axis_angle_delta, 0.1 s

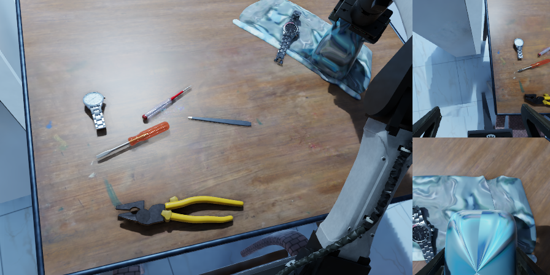R 489 -540 113, 32 -39 -86, -76 -65 1, 76. L 273 268 310, 47 -1 -88, -1 -100 0, 93. Camera 65 21 568, 40 -25 -88, -26 -95 15

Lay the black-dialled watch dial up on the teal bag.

right position: 0.0 0.0 0.0; gripper: 7.1
left gripper: 9.3
